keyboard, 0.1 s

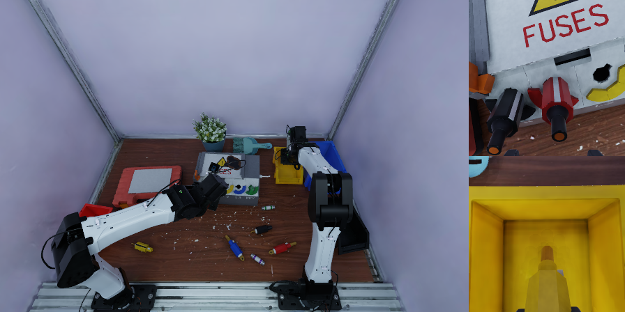R 240 784 635, 3 85 53, 100 0 -5, 26. L -99 699 420, 6 71 70, 94 19 -27, 44. Camera 877, -1 77 64, 100 1 0

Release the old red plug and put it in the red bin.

R> f2 w1 x12
